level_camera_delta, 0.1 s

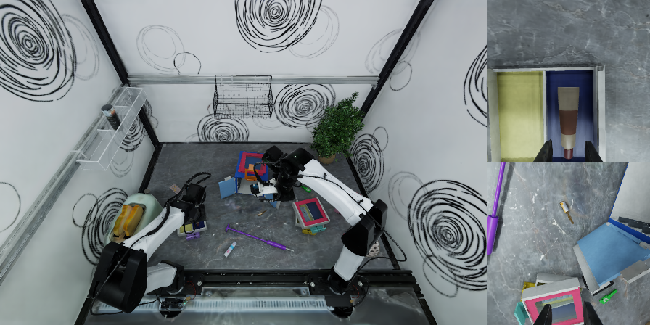R 138 687 396, -4 99 12, -6 -12 99, 27. L -209 825 380, -9 94 32, 97 1 26, 25. Camera 888, 0 77 64, 100 -1 0

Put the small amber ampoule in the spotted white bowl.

R460542517505462502499 L500500500500500500499
